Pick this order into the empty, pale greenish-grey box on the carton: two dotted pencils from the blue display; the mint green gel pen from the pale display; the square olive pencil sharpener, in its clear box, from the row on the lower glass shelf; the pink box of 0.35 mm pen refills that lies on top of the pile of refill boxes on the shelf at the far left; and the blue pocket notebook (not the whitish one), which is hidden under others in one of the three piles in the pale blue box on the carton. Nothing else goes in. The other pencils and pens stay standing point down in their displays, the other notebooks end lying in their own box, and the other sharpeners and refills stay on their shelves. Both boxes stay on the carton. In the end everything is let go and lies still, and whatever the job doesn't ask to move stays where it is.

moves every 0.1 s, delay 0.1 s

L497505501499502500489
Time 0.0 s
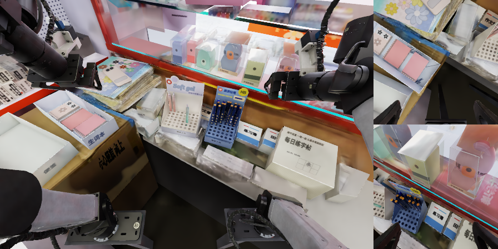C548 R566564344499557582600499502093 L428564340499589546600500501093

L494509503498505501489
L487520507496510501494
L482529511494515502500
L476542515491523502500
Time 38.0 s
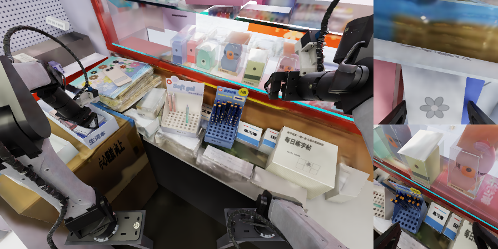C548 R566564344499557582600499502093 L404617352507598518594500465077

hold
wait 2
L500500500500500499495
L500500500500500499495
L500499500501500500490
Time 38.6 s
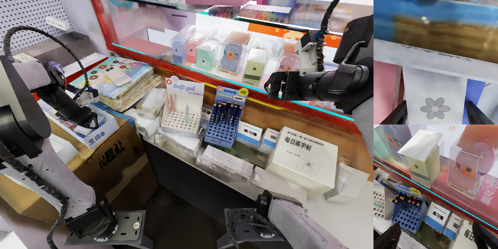C548 R566564344499557582600499502093 L404617352507598518594500465073

L500499500501500500490
L500499500501500500490
L501499499500500499490
L501499499500500499495
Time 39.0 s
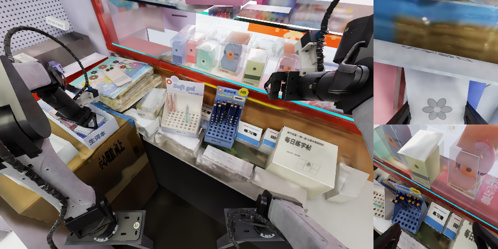C548 R566564344499557582600499502093 L404617352507598519594500465065

L501499499500500499495
L501491499500500499495
L501484499500500500505
L497476502501501500500
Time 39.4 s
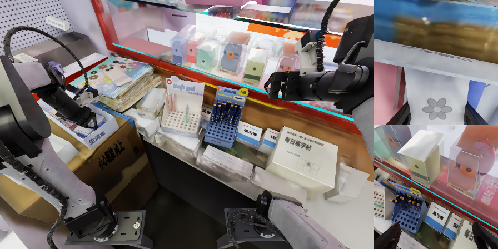C548 R566564344499557582600499502093 L404617351507598518594500465065

L493468505501502500500
L482472511502506501500
L475482514500510500500
L468495517498514499500
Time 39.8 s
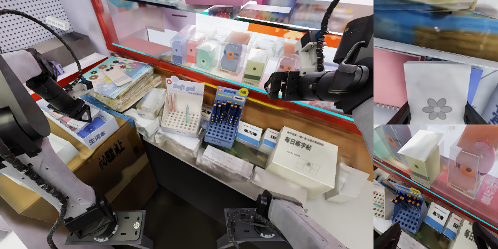C548 R566564344499557582600499502093 L398608355506598521593503462065

L464500519498517498500
L471504516499516499500
L479506511499514499500
L493511504499511499500
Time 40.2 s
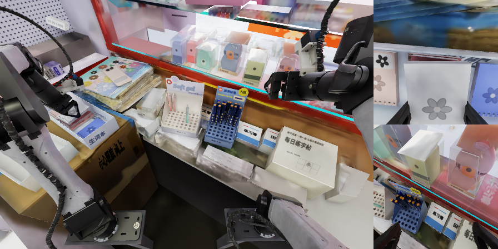C548 R566564344499557582600499502093 L386611361508598518587502451065

L499513503499508499500
L501509502500505499500
L501506502501503499500
L501505503
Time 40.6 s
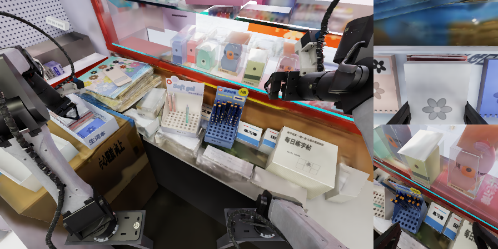C548 R566564344499557582600499502093 L385613361510598516584501446065

L501504502
L501503502
L501503502
L501502501
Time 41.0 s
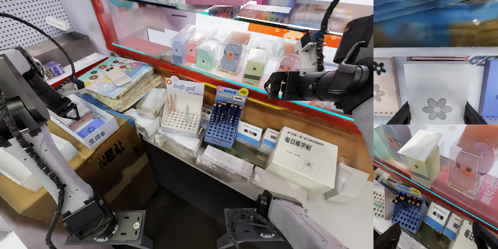C548 R566564344499557582600499502093 L385614362510598517584501446065

L501502501
hold
hold
hold
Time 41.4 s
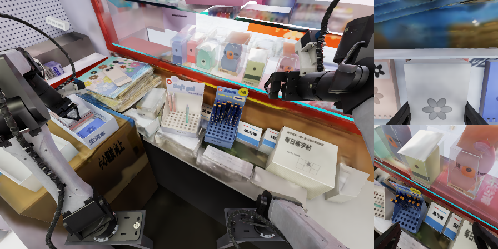C548 R566564344499557582600499502093 L386614362511598517584501445065

hold
L500500500499500500521
L500500500499500500521
L500499500500500500513
hold
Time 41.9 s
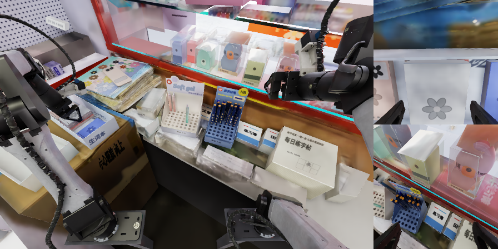C548 R566564344499557582600499502093 L386615362511598517584500445085

L499498500
L500497500
L500491500
L500484500
L501473499
L504468496
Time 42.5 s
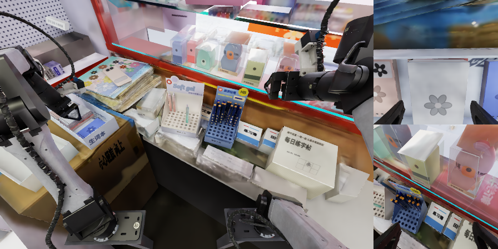C548 R566564344499557582600499502093 L385611363510598518584501445085

L513473490
L522480484498499499500
L535490477
L544494472499497500500
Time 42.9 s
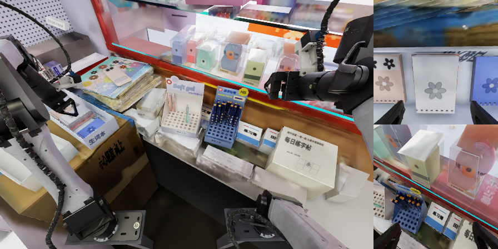C548 R566564344499557582600499502093 L387606360511598517584500446085

L548498474501497501500
L544500479503496502500
L531501486504495503500
L522500492503495503500
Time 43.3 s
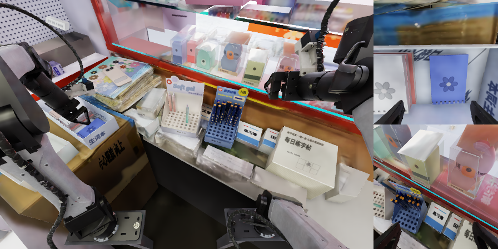C548 R566564344499557582600499502093 L405607349514598514584496446085

L510498499503496503500
L503498502503497503500
L500498501502498503500
L500497500502498503500
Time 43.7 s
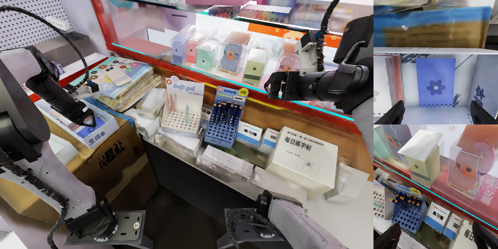C548 R566564344499557582600499502093 L407608349513598516585498448085

L501497499501498503500
L501497499501499503500
L501497499
L500498499
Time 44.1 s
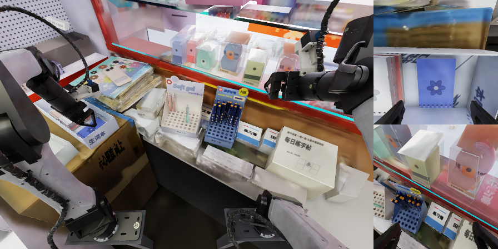C548 R566564344499557582600499502093 L408607348511598517586499449085

hold
hold
hold
hold
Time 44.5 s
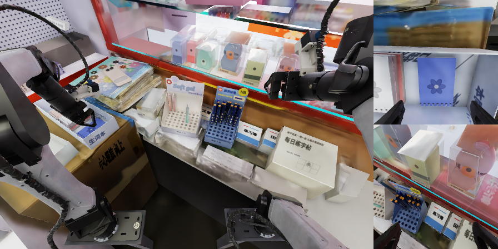C548 R566564344499557582600499502093 L407607348510598517586500449085

hold
L500506501
L500511501
L499520502
L498525503
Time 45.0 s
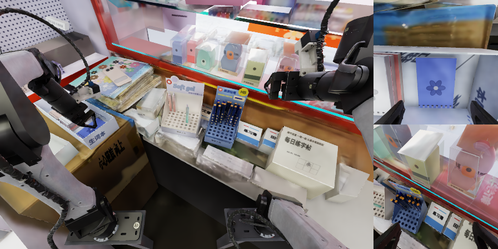C548 R566564344499557582600499502093 L408610348510598517586500449085

L498525504
L498524505
L497521505
L498520504
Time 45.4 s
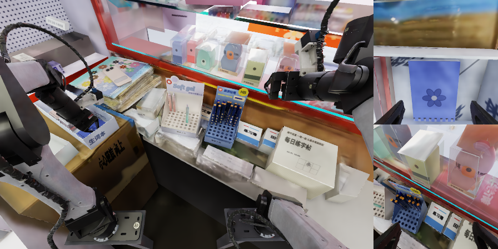C548 R566564344499557582600499502093 L408616348510598517586501449085

L498516503
L498512503
L499508503
L499508502
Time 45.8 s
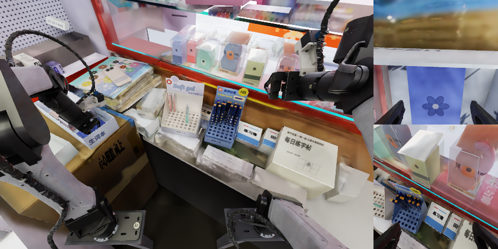C548 R566564344499557582600499502093 L407618348509598519586502449085

L500508501
L500508500
L500506500
L500503500
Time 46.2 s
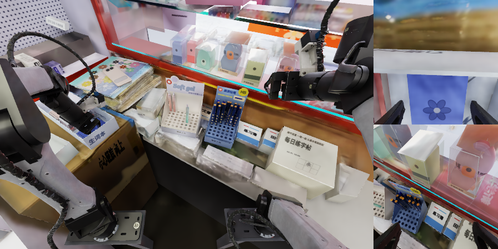C548 R566564344499557582600499502093 L407620348510598517586501449085

hold
hold
hold
L500500500500500499495
L500500500500500499495
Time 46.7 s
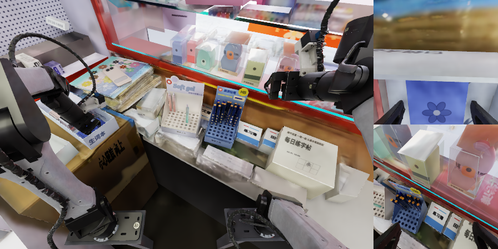C548 R566564344499557582600499502093 L407620348510598517586500449084

L500499500500500499490
L500499500500500500490
L500499501501500500490
L499499501501500500490
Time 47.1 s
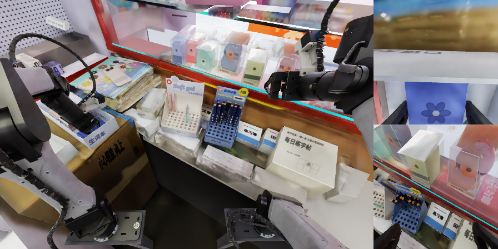C548 R566564344499557582600499502093 L407620348510598517586500449070

L499499501501500500490
L500499501500500500490
L501499501500500500490
L500499501500500500495
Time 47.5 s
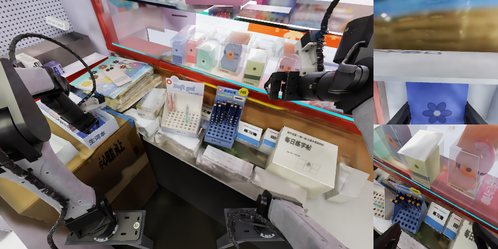C548 R566564344499557582600499502093 L407620348510598517586500449064

L499499501501500500495
L500492500501500500495
L500484500500500500505
L501468499
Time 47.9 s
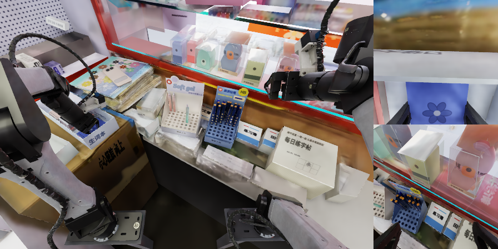C548 R566564344499557582600499502093 L407619349510598517586500449065

L501454498
L503453494
L505457490
L507464487
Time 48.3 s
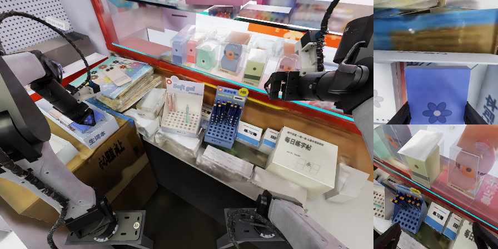C548 R566564344499557582600499502093 L406607351509598519586502449065

L506468487
L501466483
L496462479500499500500
L485467468500498500500
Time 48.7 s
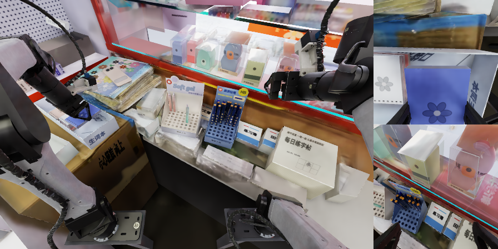C548 R566564344499557582600499502093 L406599349510598517586500449065

L477473460500497500500
L467483447500497500500
L460489441500498500500
L458493438501499500500
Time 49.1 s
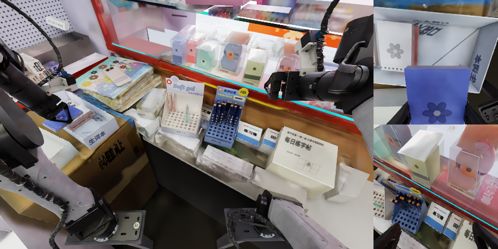C548 R566564344499557582600499502093 L393593335507598518590501457065

L461497438500500499500
L472504448
L481510459500504498500
L492523472500505498500
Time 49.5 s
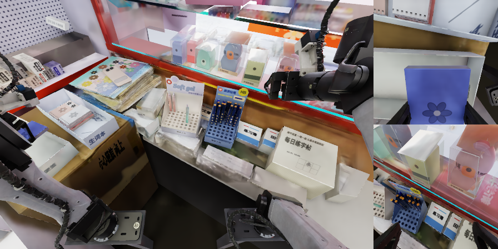C548 R566564344499557582600499502093 L379594317505598518592502462065

L499535481500504498500
L503543489501503499500
L502543495503502501500
L501537499504502503500
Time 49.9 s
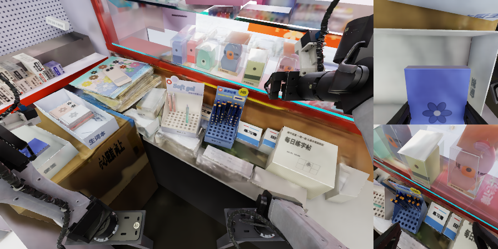C548 R566564344499557582600499502093 L380608311512598515591495460065

L500530500504501505500
L500521501504501505500
L500516501504500505500
L499507501504500504500
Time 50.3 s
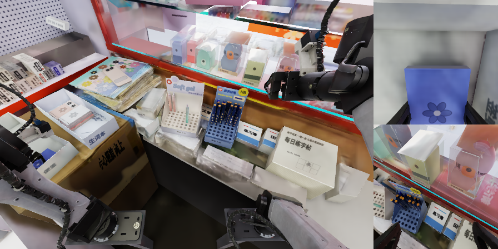C548 R566564344499557582600499502093 L381619310511598515591496459065

L500501501503500504500
L500496501503500503500
L502496500
L503497499
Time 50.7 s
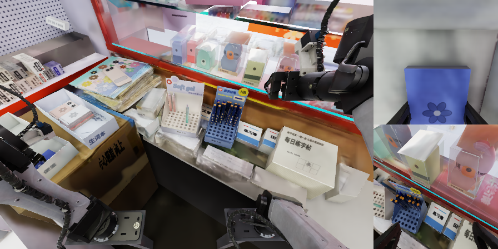C548 R566564344499557582600499502093 L380620311508598517591499459065

L504497499
L504497499
L503498499
hold
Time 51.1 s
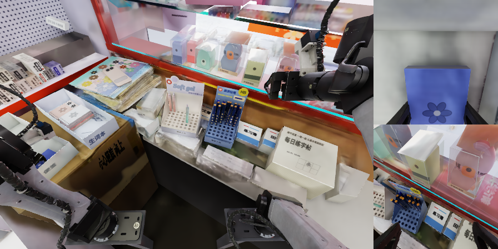C548 R566564344499557582600499502093 L381619311507598518591501459065

hold
hold
hold
hold
L500500500500500499514
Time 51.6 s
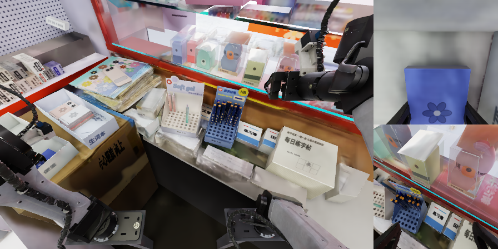C548 R566564344499557582600499502093 L381619311507598519591501459065

L500500500500500499508
hold
hold
hold
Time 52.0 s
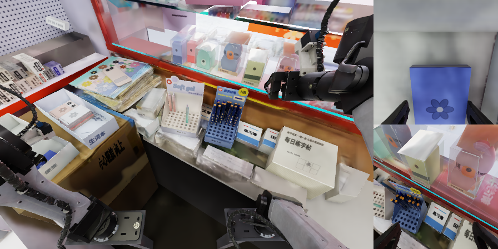C548 R566564344499557582600499502093 L381619311508598519591501459073

hold
hold
L498492500
L498485501
L496468501
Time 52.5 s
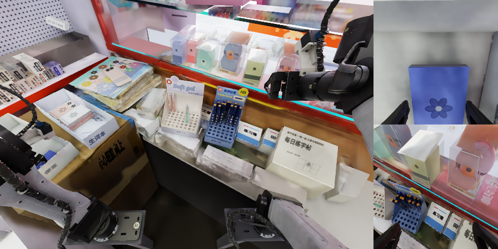C548 R566564344499557582600499502093 L381617311508598519591500459073

L496456501
L497446501
L501444500
L511453503499499496500
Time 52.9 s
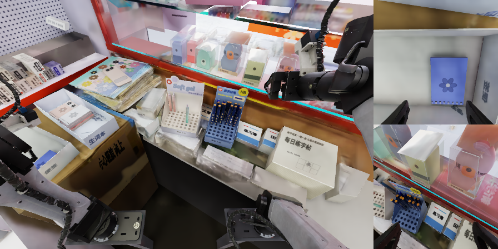C548 R566564344499557582600499502093 L377600313503598521591506459073

L519463506500498493500
L533478515502496491500
L541484525505495492500
L552490537509493492500
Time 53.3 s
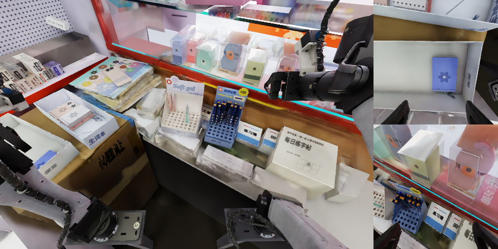C548 R566564344499557582600499502093 L382590316507597523592503460073

L558492542513490493500
L566494547517487493500
L569495552519485493500
L573494552522485493500
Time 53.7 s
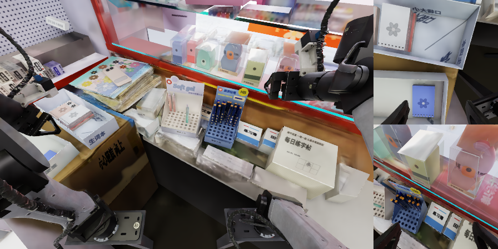C548 R566564344499557582600499502093 L406589328513593534593500464073

L573493551524485493500
L574493544525485492500
L575492540527486491500
L574492533527486491500
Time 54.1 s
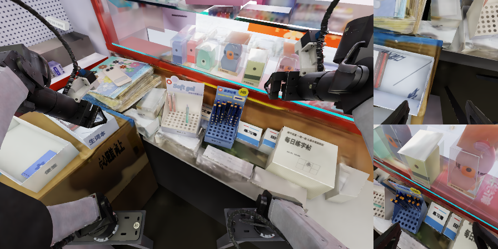C548 R566564344499557582600499502093 L435590337519584551594499466073

L573491529528486492500
L564488525527486492500
L557486523526485492500
L550484523526485491500
